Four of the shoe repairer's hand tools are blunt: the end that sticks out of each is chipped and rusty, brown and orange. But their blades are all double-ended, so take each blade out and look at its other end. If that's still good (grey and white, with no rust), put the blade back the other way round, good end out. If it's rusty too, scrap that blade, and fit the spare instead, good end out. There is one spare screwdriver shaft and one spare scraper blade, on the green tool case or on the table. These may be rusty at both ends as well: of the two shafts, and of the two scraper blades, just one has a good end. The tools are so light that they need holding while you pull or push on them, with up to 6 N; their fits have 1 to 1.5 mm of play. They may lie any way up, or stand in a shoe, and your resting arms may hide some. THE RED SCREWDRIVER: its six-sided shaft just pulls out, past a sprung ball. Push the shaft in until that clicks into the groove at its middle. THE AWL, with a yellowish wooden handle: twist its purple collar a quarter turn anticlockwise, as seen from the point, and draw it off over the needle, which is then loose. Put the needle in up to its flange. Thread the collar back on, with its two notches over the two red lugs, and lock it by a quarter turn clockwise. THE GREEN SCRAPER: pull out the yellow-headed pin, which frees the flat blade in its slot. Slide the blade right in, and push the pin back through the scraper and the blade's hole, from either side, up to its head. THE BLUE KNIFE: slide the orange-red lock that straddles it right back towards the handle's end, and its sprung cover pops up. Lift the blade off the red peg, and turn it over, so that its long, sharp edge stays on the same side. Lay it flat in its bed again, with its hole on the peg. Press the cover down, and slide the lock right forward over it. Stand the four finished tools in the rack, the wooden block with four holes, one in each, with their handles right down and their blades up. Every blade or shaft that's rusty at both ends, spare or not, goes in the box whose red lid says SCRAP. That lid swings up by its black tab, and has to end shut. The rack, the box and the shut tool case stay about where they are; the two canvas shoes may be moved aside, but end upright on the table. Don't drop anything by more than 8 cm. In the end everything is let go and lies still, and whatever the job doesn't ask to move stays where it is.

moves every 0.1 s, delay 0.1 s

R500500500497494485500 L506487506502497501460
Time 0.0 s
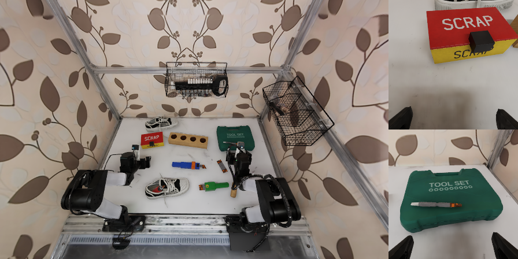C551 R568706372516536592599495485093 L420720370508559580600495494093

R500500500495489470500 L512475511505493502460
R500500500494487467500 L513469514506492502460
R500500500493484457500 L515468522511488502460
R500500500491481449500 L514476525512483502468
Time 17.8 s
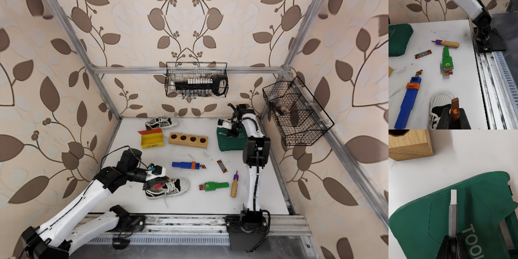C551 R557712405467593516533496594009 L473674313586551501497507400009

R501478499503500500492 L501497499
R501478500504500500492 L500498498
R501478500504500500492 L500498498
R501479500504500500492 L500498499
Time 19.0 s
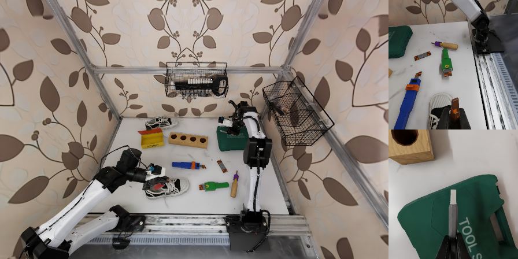C551 R557705405468593519533493594009 L473673313587550500496507400009

R500505500
R500504500
R500504500
R500504500
R500504500
R500504500
R500504500
R486504494
R472505488499498500492
R459505483499497500492
R463494489502497500492
R463486492505498500492
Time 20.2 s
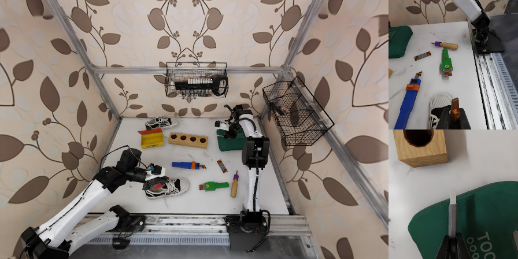C551 R550711400467594511530499595009 L473673313587550501496507400009

R466486493506499500492
R463491488504500500492
R469493491503500499492
R466495491503500500492
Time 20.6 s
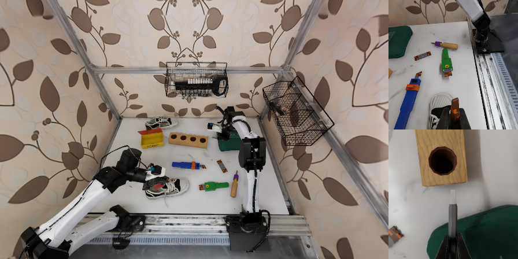C551 R539710396466593511526497597009 L473673313587550501496507400009

R466496490504500500492
R462497486503500500492
R469494490504500500492
R467493492504500500492
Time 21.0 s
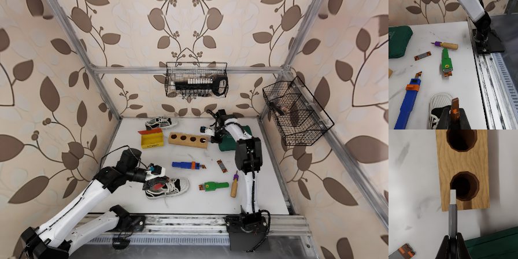C551 R528713392466594510522498597009 L473673313587550501496507400009

R467496491504500500492
R462498488503500500492
R469497490503500500492
R468496490503500500492
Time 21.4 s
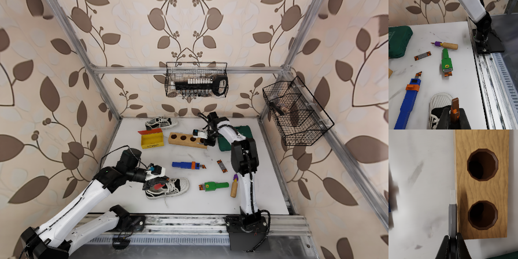C551 R519714389466594509520498598009 L473673313587550501496507400009

R468498490504500500492
R463501487503500500492
R468500489
R467501490503500501492
